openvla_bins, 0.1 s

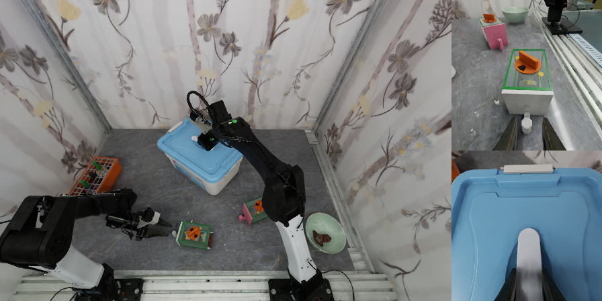R -96 -41 814, -55 13 82, 61 -61 51, 26. L -211 282 710, 92 33 20, -14 77 -63, 28. Camera 803, 1 -63 -77

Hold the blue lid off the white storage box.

128 128 128 128 128 128 0 128 128 128 128 128 128 77
